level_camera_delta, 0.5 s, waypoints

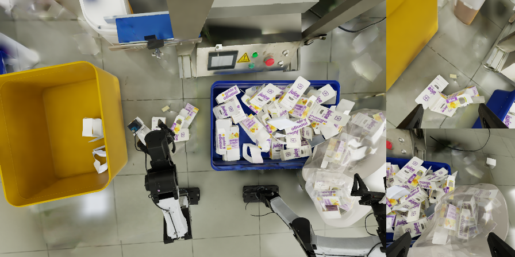R 681 648 -255, 17 64 75, 98 -20 -6, 95. L -99 723 -77, -27 83 49, 76 -13 63, 69. Camera 1063, 6 99 -11, 100 -6 0

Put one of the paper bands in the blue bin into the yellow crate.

R500500500 L704536496484526480501
